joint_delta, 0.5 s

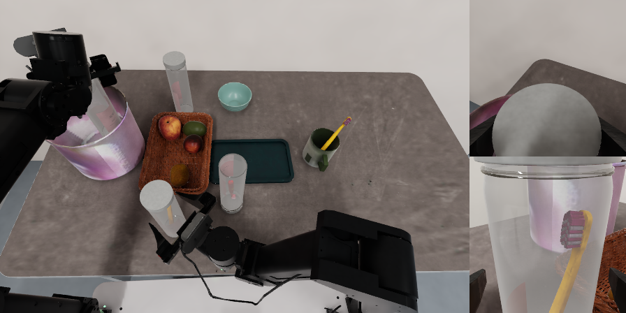R joints 71 113 42 66 18 1, 218 143 133, 61 79 -10, 79 -61 0, 87. L joints -9 89 87 -27 -32 -16, 465 321 326, 80 40 -44, 44 -90 -3, 65. Camera 12 8 700, 53 -4 -85, -5 -100 2

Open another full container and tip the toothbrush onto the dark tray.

R495508507496491498434 L521578413633549500459
